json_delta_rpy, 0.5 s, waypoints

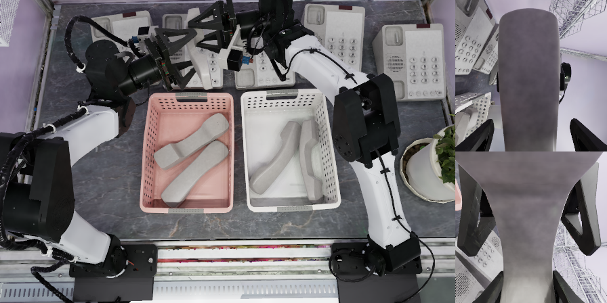R 474 103 210, -13 99 -5, 19 7 98, 48. L 426 103 220, 48 -88 -2, 18 7 98, 79. Camera 16 28 796, 30 1 -95, -1 -100 -1

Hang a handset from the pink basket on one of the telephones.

{"right": {"position": {"x": 0.0, "y": 0.0, "z": 2.7}, "rotation": {"roll": 0.4, "pitch": -0.7, "yaw": -0.1}, "grip": 0.04}, "left": {"position": {"x": 3.4, "y": 2.5, "z": -2.0}, "rotation": {"roll": 0.2, "pitch": 0.2, "yaw": 1.3}, "grip": 0.84}}
